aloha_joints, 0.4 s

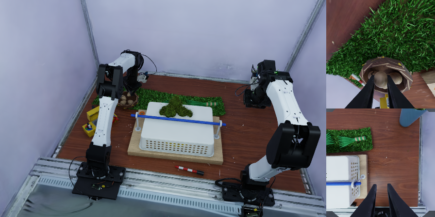R joints 2 74 76 -66 0 2, 292 -294 225, 43 0 -90, 0 -100 0, 26. L joints -5 137 123 -74 -10 33, 471 293 63, 5 16 -99, -60 -78 -16, 27. Camera -440 -13 882, 70 9 -71, 15 -99 1
[-0.086, 2.395, 2.142, -1.292, -0.175, 0.567, 0.29, 0.036, 1.294, 1.327, -1.154, 0.002, 0.035, 0.28]

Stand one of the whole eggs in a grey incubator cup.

[-0.139, 1.939, 1.646, -1.059, -0.369, 0.192, 0.23, 0.036, 1.294, 1.327, -1.154, 0.002, 0.035, 0.28]
